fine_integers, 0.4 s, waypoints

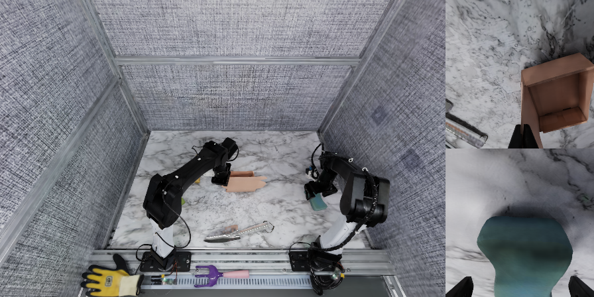R 267 -383 38, -16 0 -99, 20 -98 -3, 85. L 298 64 128, 5 -15 -99, 97 -24 8, 2. Camera -124 72 881, 64 0 -77, 0 -100 0
26711,-38269,3824,-31028,-3112,2429,8470,29827,6437,12777,23661,18303,-854,248

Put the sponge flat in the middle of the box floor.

26494,-38429,2215,-31199,-3062,3168,8526,29655,6521,12504,23713,18336,-907,96
